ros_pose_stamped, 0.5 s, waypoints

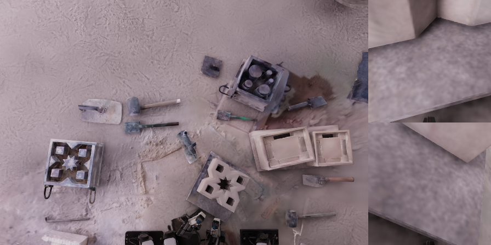R 71 -96 22, 66 -39 -65, -13 -90 41, 0. L 135 22 26, 62 -58 -53, -69 -72 -1, 0. Camera 463 191 1377, 12 -6 -99, 1 -100 6
right_pose: {position: {x: 0.0714, y: -0.0957, z: 0.0218}, orientation: {x: 0.908, y: 0.014, z: 0.358, w: 0.219}}
right_gripper: {position: 0.0000}
left_pose: {position: {x: 0.1354, y: 0.0224, z: 0.0258}, orientation: {x: 0.810, y: -0.328, z: 0.452, w: 0.177}}
left_gripper: {position: 0.0000}

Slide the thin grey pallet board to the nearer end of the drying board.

right_pose: {position: {x: 0.0969, y: -0.1107, z: 0.0229}, orientation: {x: 0.878, y: 0.027, z: 0.416, w: 0.233}}
left_pose: {position: {x: 0.1472, y: 0.0191, z: 0.0275}, orientation: {x: 0.818, y: -0.308, z: 0.456, w: 0.170}}
